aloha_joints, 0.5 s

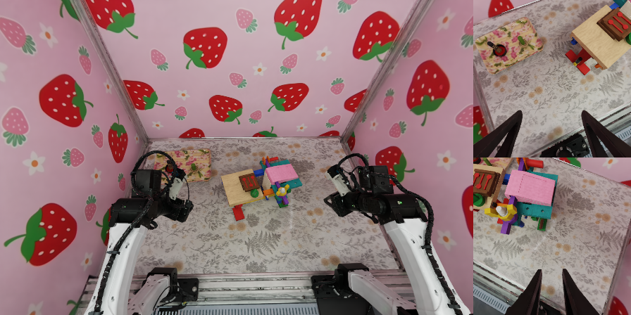R joints 2 56 65 -67 -13 -20, 229 -260 241, 51 24 -82, 43 -90 0, 32. L joints -2 56 65 -67 13 19, 228 259 237, 49 -25 -83, -42 -91 2, 87. Camera -107 71 893, 63 -1 -78, -2 -100 0
[-0.040, 0.983, 1.130, -1.174, 0.227, 0.328, 0.92, 0.034, 0.975, 1.130, -1.168, -0.227, -0.350, 0.33]

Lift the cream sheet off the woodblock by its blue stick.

[-0.040, 0.975, 1.135, -1.168, 0.216, 0.326, 0.93, 0.034, 0.975, 1.130, -1.168, -0.224, -0.350, 0.34]
